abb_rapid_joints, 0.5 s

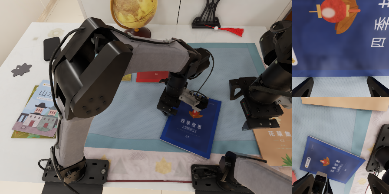R joints -9 65 59 -84 0 76, 158 -250 141, 0 0 -100, -99 -10 0, 92. L joints -51 120 88 -58 1 60, 246 -74 15, -1 0 -100, -93 36 1, 91. Camera -45 -5 545, 51 5 -86, 5 -100 -2
T_ROB_R: MoveAbsJ [-9.3,65.0,59.4,-84.0,0.3,75.5], vmax, fine, tool0;
T_ROB_R: g_MoveTo 91.8;
T_ROB_L: MoveAbsJ [-51.4,119.8,88.4,-58.1,1.1,59.9], vmax, fine, tool0;
T_ROB_L: g_MoveTo 91.4;

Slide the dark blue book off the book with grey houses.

T_ROB_R: MoveAbsJ [-8.5,64.9,59.1,-83.7,0.3,75.6], vmax, fine, tool0;
T_ROB_R: g_MoveTo 92.0;
T_ROB_L: MoveAbsJ [-48.8,113.2,89.9,-66.8,1.2,56.0], vmax, fine, tool0;
T_ROB_L: g_MoveTo 92.0;
